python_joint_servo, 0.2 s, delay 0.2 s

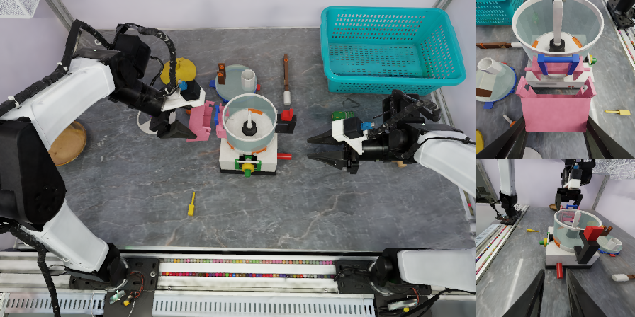R joints -1 87 42 -30 -74 -79, 260 -147 134, 10 96 -25, 99 -8 7, 30. L joints -9 106 80 -57 44 81, 337 129 120, -4 -70 -72, -100 6 0, 71. Camera 5 -2 693, 38 3 -92, 1 -100 -3
right.servo_j([-0.010, 1.516, 0.742, -0.532, -1.300, -1.372])
right.gripper.move(0.030)
left.servo_j([-0.164, 1.849, 1.396, -1.000, 0.762, 1.407])
left.gripper.move(0.071)

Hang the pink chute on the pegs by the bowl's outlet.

right.gripper.move(0.031)
left.servo_j([-0.165, 1.849, 1.392, -0.985, 0.780, 1.409])
left.gripper.move(0.030)
